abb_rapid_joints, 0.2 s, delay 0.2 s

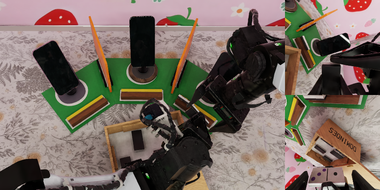R joints 15 103 86 -66 -31 57, 324 -131 158, -3 52 -85, -65 -65 -38, 76. L joints -65 113 63 29 -37 -76, 314 -116 153, 86 -41 -29, 4 -52 85, 26. Camera 6 7 759, 53 0 -85, 0 -100 0
T_ROB_R: MoveAbsJ [15.2,103.2,85.7,-65.6,-30.6,56.7], vmax, fine, tool0;
T_ROB_R: g_MoveTo 76.1;
T_ROB_L: MoveAbsJ [-64.8,112.7,62.8,28.5,-36.8,-75.8], vmax, fine, tool0;
T_ROB_L: g_MoveTo 26.3;

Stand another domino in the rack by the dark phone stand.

T_ROB_R: MoveAbsJ [15.0,103.3,86.0,-65.8,-30.7,56.5], vmax, fine, tool0;
T_ROB_R: g_MoveTo 44.9;
T_ROB_L: MoveAbsJ [-64.8,112.8,62.9,28.2,-36.7,-75.8], vmax, fine, tool0;
T_ROB_L: g_MoveTo 19.3;
